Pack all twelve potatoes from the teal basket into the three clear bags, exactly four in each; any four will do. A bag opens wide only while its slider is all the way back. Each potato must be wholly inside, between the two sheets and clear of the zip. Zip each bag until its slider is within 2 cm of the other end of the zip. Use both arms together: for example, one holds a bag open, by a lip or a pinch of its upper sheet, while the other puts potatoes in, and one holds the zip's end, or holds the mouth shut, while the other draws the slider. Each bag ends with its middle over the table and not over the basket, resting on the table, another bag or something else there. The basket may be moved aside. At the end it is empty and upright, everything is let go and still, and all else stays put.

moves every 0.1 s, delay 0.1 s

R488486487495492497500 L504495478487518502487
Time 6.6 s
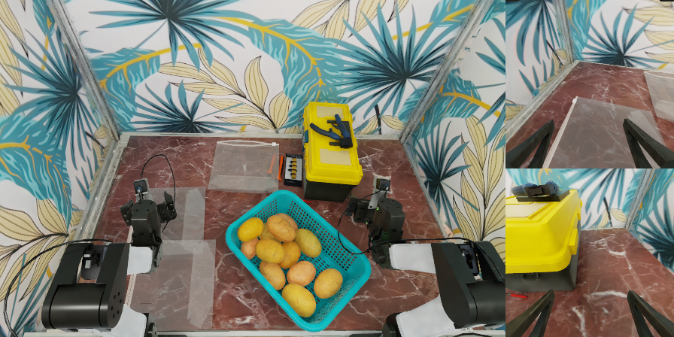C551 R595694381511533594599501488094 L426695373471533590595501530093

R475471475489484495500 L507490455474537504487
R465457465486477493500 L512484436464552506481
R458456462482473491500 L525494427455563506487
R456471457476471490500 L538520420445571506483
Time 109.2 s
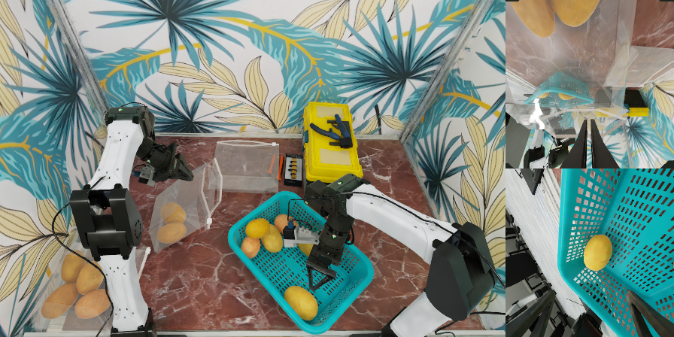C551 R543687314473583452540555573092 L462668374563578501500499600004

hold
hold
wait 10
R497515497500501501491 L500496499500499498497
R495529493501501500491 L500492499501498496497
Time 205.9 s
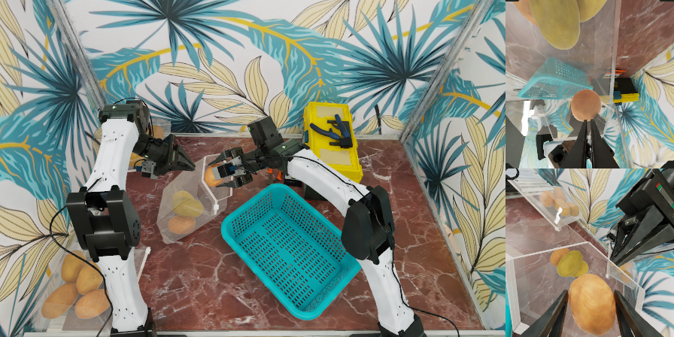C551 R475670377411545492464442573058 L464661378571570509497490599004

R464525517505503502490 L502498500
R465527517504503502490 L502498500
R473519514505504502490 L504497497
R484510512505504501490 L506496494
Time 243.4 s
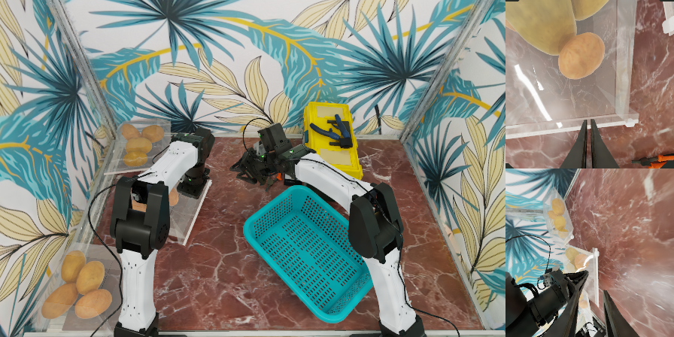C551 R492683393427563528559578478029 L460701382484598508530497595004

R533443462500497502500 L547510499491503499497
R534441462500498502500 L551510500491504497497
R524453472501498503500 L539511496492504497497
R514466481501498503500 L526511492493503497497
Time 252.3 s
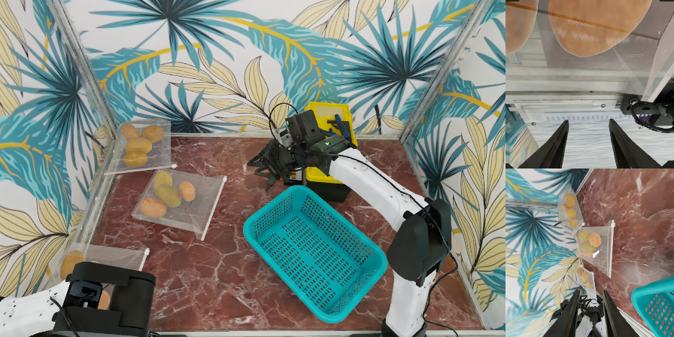C551 R504662380425561526557580479029 L397707273505600495600495502054

L487508521503506506500
L489498528503504506500
L493497530504500504500
L496497530504498502500
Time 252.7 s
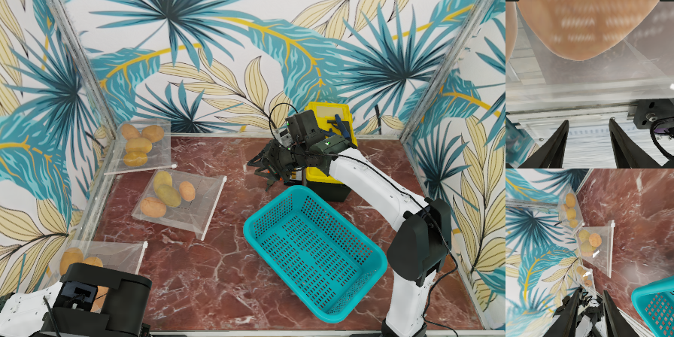C551 R504662380425561526557580479029 L395711277501600495600498492054

L498497530504497502500
L499497530504496501500
L499496530504496501500
L499496522504496500500
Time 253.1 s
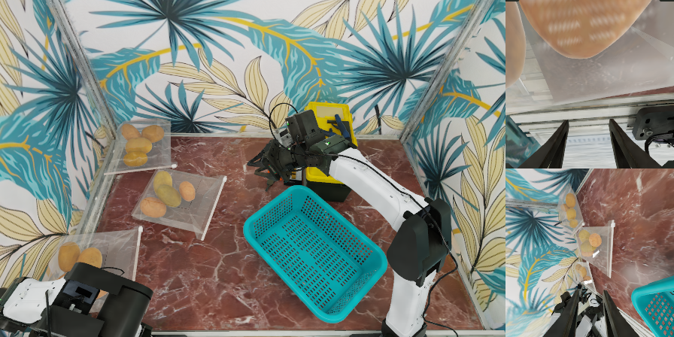C551 R504662380425561526557580479029 L395711285500600495600500490054

L498496515504496500500
L497482505504496500500
L497468499504497501500
L498448501504498501500
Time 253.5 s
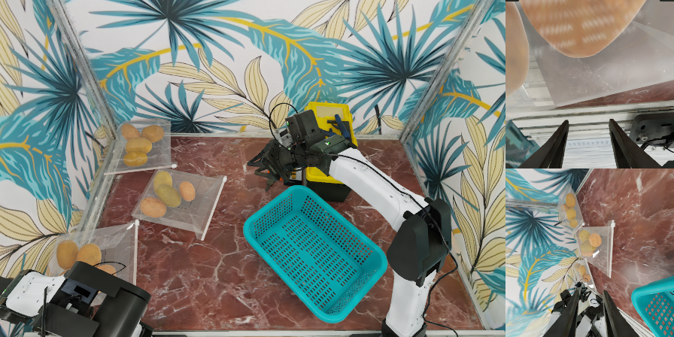C551 R504662380425561526557580479029 L395710287500600495600500492054

L502435505504499501500
L516436519506494499500
L530444529508487497500
L544453542512480496500
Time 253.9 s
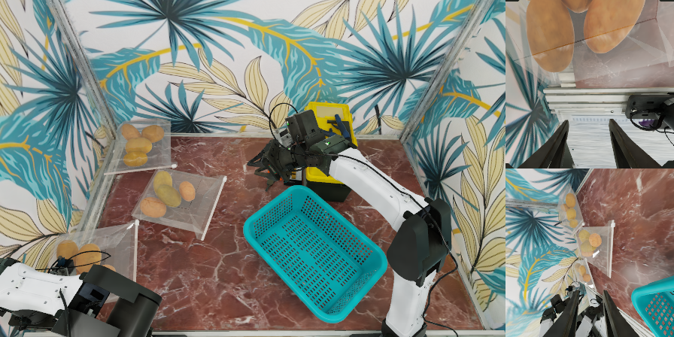C551 R504662380425561526557580479029 L392693289494600497600506496054

L548456550515474496500
L548456554516469497500
L546456555517465497500
L533468536513470496500
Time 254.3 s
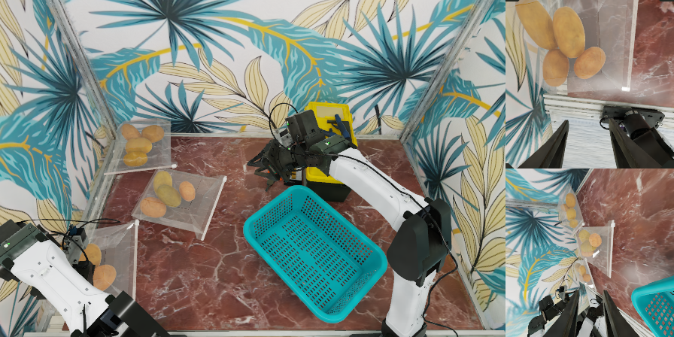C551 R504662380425561526557580479029 L404681304492599506599508511054

L520480518510477495500
L509489504506483495500
L507491503505491497500
L506491504506495498500
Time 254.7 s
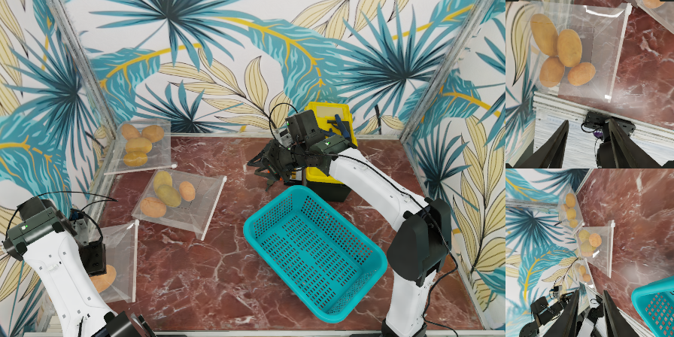C551 R504662380425561526557580479029 L410677310492599510595505530054

L506491505506497498500
L505491505505499499500
L503493504504500500500
L501497502
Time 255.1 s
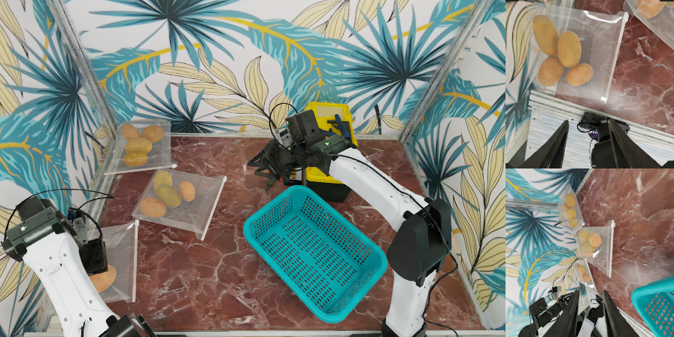C551 R504662380425561526557580479029 L411675310493599513594502534054

hold
hold
hold
hold
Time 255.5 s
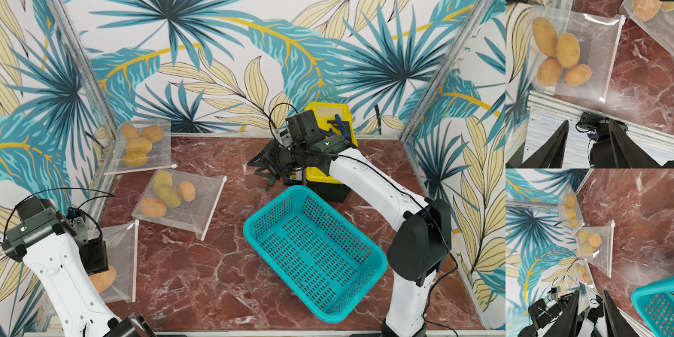C551 R504662380425561526557580479029 L412675310493599514594501534054

hold
hold
hold
hold
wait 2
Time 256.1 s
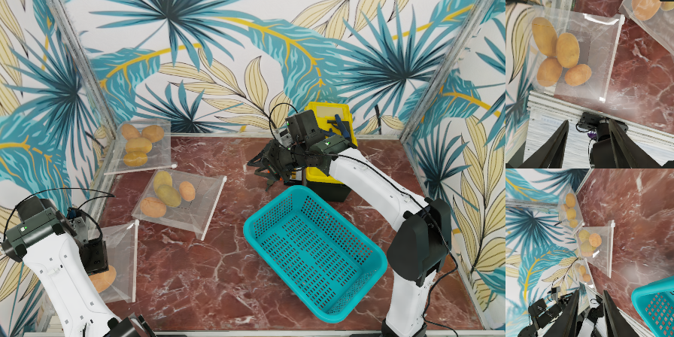C551 R504662380425561526557580479029 L412675310493599514594501533054

hold
hold
hold
hold
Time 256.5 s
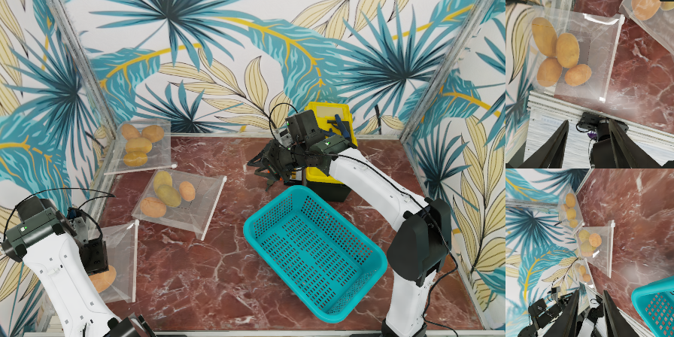C551 R504662380425561526557580479029 L412675310493599514594501533054

hold
hold
hold
hold
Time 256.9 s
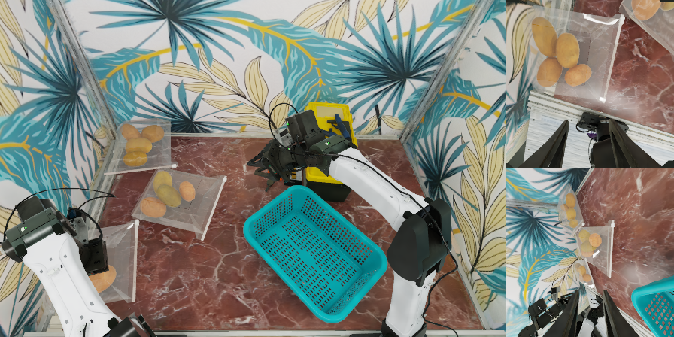C551 R504662380425561526557580479029 L412675310493599514594501533054

done
